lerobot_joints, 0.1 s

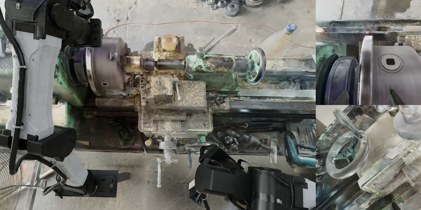R joints 80 67 63 -71 24 -65, 106 -102 1105, 44 18 -88, 53 75 41, 50. L joints -11 113 141 -91 -5 -9, 416 249 1231, 46 2 -89, 1 -100 -2, 40. Camera 63 45 1709, 31 2 -95, 2 -100 -1
{"right_j1.pos": 80.2, "right_j2.pos": 66.7, "right_j3.pos": 63.0, "right_j4.pos": -71.1, "right_j5.pos": 23.9, "right_j6.pos": -64.6, "right_grip.pos": 55, "left_j1.pos": -10.8, "left_j2.pos": 112.9, "left_j3.pos": 140.7, "left_j4.pos": -91.3, "left_j5.pos": -5.4, "left_j6.pos": -9.5, "left_grip.pos": 44}

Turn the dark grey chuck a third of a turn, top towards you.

{"right_j1.pos": 96.6, "right_j2.pos": 68.9, "right_j3.pos": 53.2, "right_j4.pos": -64.1, "right_j5.pos": 31.2, "right_j6.pos": -70.0, "right_grip.pos": 55, "left_j1.pos": -10.4, "left_j2.pos": 113.4, "left_j3.pos": 141.4, "left_j4.pos": -91.1, "left_j5.pos": -4.8, "left_j6.pos": -8.8, "left_grip.pos": 43}
